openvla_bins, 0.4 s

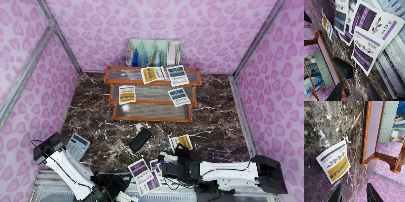R 142 244 864, -1 -37 93, -2 -93 -37, 36. L -113 369 794, 52 -10 85, -46 80 38, 36. Camera 973, -1 -53 -85

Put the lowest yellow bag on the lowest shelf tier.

140 136 129 128 129 130 103 128 128 128 128 128 128 102
